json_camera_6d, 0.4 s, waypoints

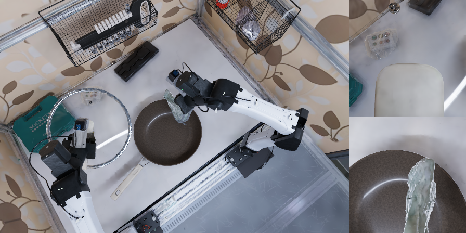R 11 -60 829, -51 2 86, 67 -61 41, 9. L -316 62 781, -4 -55 83, 97 17 16, 38. Camera 1041, 0 -29 -96
{"right": {"position": [0.011, -0.060, 0.829], "rotation": [-0.535, -0.790, -0.300, 0.675, -0.613, 0.411], "gripper": 0.009}, "left": {"position": [-0.316, 0.062, 0.781], "rotation": [0.225, -0.816, -0.533, 0.974, 0.167, 0.156], "gripper": 0.038}}

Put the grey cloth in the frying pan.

{"right": {"position": [-0.062, 0.051, 0.847], "rotation": [-0.479, -0.808, -0.343, 0.694, -0.588, 0.416], "gripper": 0.000}, "left": {"position": [-0.315, 0.062, 0.781], "rotation": [0.225, -0.815, -0.533, 0.974, 0.167, 0.155], "gripper": 0.000}}
